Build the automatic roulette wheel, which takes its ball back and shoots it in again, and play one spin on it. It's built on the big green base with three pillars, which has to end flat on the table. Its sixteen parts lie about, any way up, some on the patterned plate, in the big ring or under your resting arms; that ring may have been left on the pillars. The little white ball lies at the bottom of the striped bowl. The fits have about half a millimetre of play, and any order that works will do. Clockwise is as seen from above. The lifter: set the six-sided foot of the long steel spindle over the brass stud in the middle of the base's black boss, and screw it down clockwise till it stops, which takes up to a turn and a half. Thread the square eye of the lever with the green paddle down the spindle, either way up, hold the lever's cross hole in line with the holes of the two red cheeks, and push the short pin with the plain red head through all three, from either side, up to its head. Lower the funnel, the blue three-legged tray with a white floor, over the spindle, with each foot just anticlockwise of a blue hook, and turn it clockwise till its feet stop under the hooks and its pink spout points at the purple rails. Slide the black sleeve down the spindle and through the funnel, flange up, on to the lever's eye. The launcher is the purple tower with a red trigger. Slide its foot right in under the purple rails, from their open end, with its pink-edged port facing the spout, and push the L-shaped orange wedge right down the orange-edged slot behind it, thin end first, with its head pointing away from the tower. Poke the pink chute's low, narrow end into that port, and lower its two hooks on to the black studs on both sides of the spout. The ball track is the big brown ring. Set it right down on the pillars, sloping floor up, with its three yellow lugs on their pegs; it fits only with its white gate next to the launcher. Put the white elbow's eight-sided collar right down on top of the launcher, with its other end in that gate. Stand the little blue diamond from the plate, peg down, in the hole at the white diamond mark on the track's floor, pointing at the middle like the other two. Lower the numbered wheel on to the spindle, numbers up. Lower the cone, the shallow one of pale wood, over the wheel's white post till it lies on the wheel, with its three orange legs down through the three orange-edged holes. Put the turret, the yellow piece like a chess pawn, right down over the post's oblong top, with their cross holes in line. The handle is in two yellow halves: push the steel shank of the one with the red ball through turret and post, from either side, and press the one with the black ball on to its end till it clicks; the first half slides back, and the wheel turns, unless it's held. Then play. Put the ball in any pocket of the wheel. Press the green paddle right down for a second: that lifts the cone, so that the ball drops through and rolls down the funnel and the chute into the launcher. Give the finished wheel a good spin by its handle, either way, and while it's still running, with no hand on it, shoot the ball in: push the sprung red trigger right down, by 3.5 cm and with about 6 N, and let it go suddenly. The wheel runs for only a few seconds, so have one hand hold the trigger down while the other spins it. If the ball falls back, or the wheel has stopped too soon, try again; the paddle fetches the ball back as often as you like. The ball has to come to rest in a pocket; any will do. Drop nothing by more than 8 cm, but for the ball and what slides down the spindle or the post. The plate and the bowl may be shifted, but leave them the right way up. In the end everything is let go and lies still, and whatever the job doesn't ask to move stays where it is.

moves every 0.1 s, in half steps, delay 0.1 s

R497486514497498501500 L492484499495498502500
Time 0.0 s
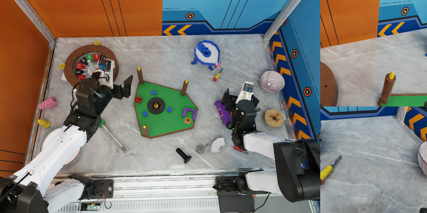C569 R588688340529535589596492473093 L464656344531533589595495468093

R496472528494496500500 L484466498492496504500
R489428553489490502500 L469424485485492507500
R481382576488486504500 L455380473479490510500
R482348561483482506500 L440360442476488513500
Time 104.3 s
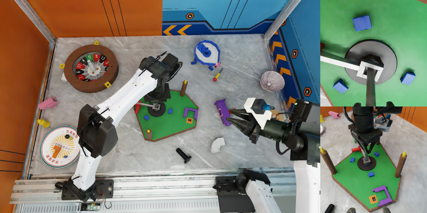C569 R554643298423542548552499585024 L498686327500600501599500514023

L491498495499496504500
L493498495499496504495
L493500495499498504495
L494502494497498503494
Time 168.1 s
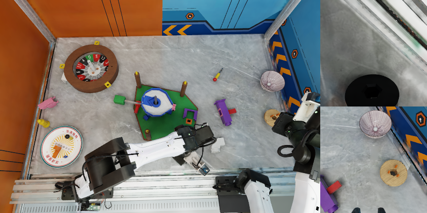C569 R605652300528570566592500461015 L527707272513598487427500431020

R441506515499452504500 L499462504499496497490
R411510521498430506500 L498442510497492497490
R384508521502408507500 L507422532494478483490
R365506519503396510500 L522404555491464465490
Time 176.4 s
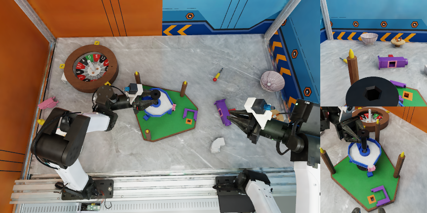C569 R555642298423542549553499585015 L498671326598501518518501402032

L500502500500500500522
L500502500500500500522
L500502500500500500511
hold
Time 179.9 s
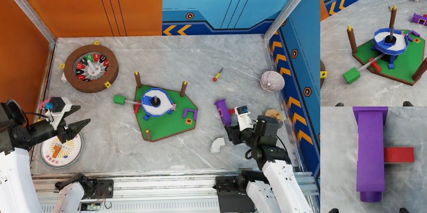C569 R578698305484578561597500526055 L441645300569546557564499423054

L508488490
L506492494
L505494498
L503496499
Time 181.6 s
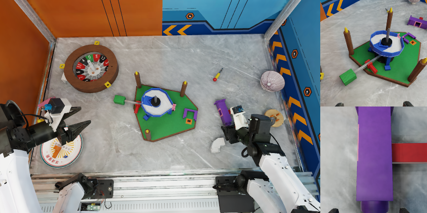C569 R577705306483580557597502526055 L442643299570545556563497423054

R498498533513502500500
R499498527511500500500
R500500523509502499500
R500502523508502501500
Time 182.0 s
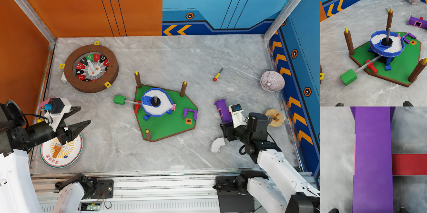C569 R576706309483579559597501526055 L442643299570544556563498423054

R501504522506502500500
R502500518506502500500
R503496516507500498500
R502492513507500498500
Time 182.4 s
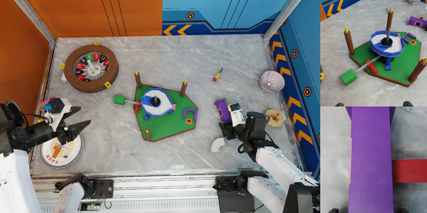C569 R576708311483578560597501525055 L442643299570544556563498423054

R501494509
R502496507
R502496505
R501496504
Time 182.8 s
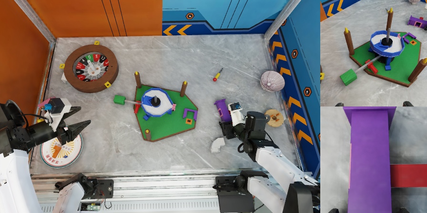C569 R576708312483577561597501526055 L442643299570544556563498423054

hold
hold
R499500502500500500460
R499500502500500500460
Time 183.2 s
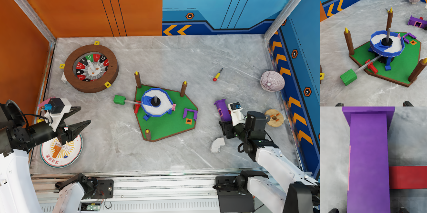C569 R576707312484577562597500525046 L442643299570544556563498423054

R500500500500500500464
R500500500500500500469
R500500500500500500468
R500500500500500500468
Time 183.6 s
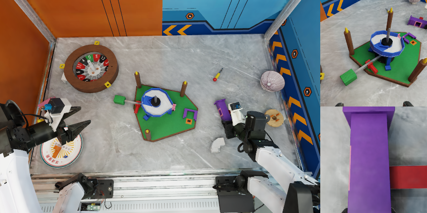C569 R576707313484577562597500525032 L442643299570544556563498423054

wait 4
R500492500
R501484498
R498464499497502503490
R497444501495504507490
R499430515487518523490
R498424523477532539490
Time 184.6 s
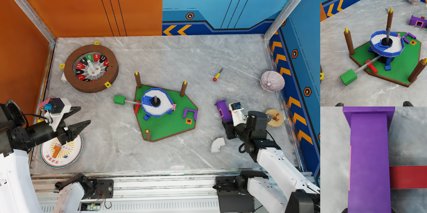C569 R576704312484578560597502524032 L442643299570544556563498423054

R496430522461548560490
R496442516448562577490
R495446509439570586490
R490446503435574589490
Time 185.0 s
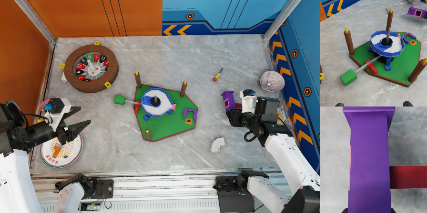C569 R578694318478582552596528498032 L442643299570544556563498423054

R487438502433576590490
R487434502433578590490
R485436499431580590490
R482440496429580589490
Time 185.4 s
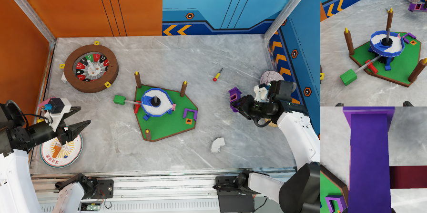C569 R579686322463584539569553451032 L442643299570544556563498423054

R479444494425580590490
R481444495420580590490
R484442498418582589490
R487440502417582589490
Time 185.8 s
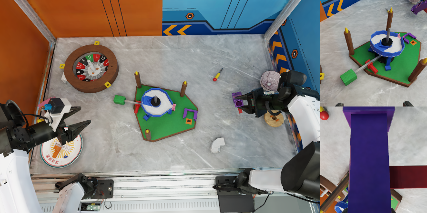C569 R580681324446578530521547414032 L442643299570544556563498423054

R487448502424572581490
R486456503430564575490
R485480499449546558490
R486498497465532543490
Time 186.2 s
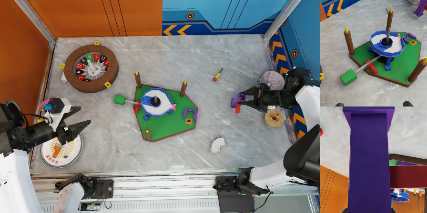C569 R581678327433569528477516404032 L442643299570544556563498423054

R487504495478518530490
R488510493487512523490
R488504491491508520490
R491496490492506516490
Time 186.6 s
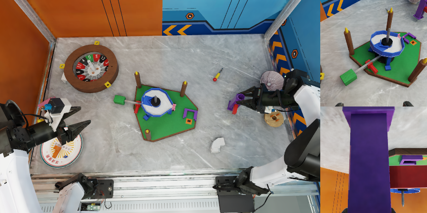C569 R580680327429565528468505406032 L442643299570544556563498423054

R492490493494504517490
R491488490494504517490
R491488490494504517490
R491488490495504515490
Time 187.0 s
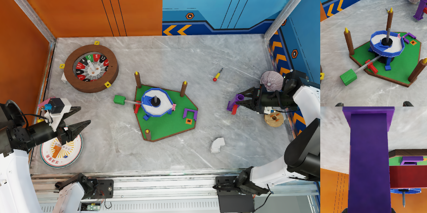C569 R580680327429565528467505406032 L442643299570544556563498423054

R491490490493502514490
R491494490494502511490
R493496491495500507490
R498496495
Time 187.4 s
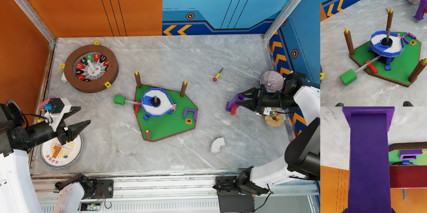C569 R579679327426561528465501406032 L442643299570544556563498423054

hold
hold
hold
hold
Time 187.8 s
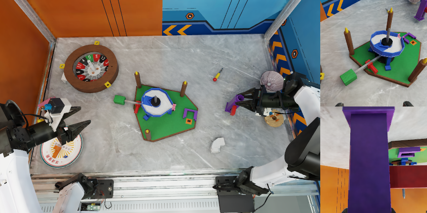C569 R579679326425560527465499406032 L442643299570544556563498423054

hold
R500508500
R500514500
R502524501501498498490
R501528503
R502530505
R503528503501496498490
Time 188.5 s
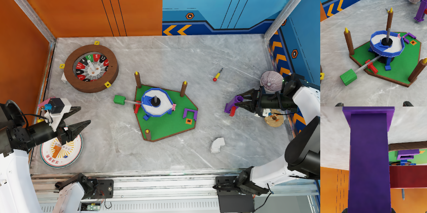C569 R579681326425560527465498406032 L442643299570544556563498423054

R502522505
R502522505
R502522505504496495490
R502520505504498495490
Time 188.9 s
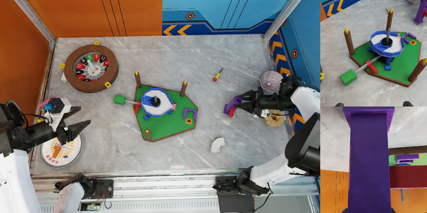C569 R579684326424560526466498406032 L442643299570544556563498423054

R501518503
R501514503
R501512503
R502512501
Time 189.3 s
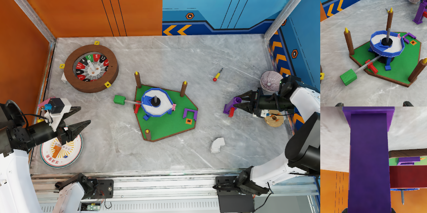C569 R579685326425560526467499406032 L442643299570544556563498423054

R500512500
R500510500
R500508500
R502504501
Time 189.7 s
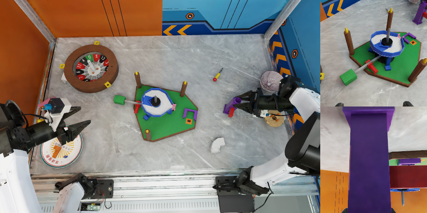C569 R579686326425560527467500406032 L442643299570544556563498423054

R503504499
R503504499
hold
hold
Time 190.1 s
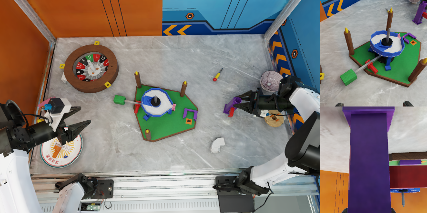C569 R579686326425561527467500406032 L442643299570544556563498423054

R501502498498500499514
R501502498498500499512
R501502498498500499511
hold
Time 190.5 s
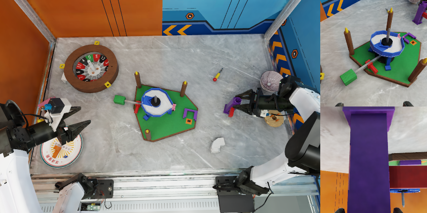C569 R579686326425561527467500406044 L442643299570544556563498423054

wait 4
R508492496
R515486493
R532470488501498498500
R548452486504496495500
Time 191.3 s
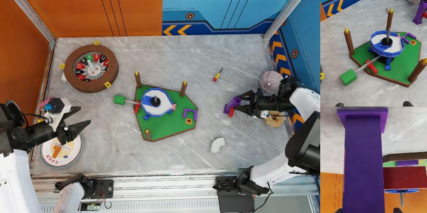C569 R580686325425561525467498406044 L442643299570544556563498423054

R551432482512480483500
R543424475514464473500
R521432471520438458512
R505446468520420446512
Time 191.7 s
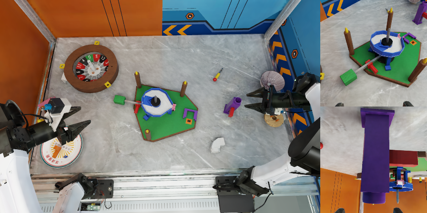C569 R589677324429567524474507404047 L442643299570544556563498423054

R491470473523404438506
R483486483523396432500
R487492495525392430500
R497494508528392429500
